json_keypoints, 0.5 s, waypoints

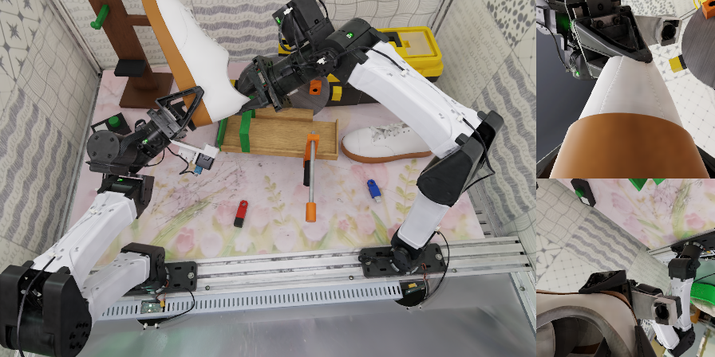R 245 61 343, -4 83 -55, -80 -35 -48, 19. L 252 135 361, 50 -80 33, 59 4 -81, 90. Camera -192 26 833, 48 -2 -88, -7 -100 -2
{"right": {"points": [248.9, -39.3, 408.9, 260.1, 67.5, 351.8, 228.9, 53.8, 333.2]}, "left": {"points": [191.7, 230.8, 321.6, 284.2, 136.6, 317.0, 218.9, 132.7, 405.8]}}

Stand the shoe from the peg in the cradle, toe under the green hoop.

{"right": {"points": [253.9, -87.2, 412.5, 275.6, 13.8, 350.6, 262.5, 6.5, 337.4]}, "left": {"points": [173.7, 245.7, 302.7, 265.9, 151.4, 294.2, 203.9, 147.5, 385.9]}}
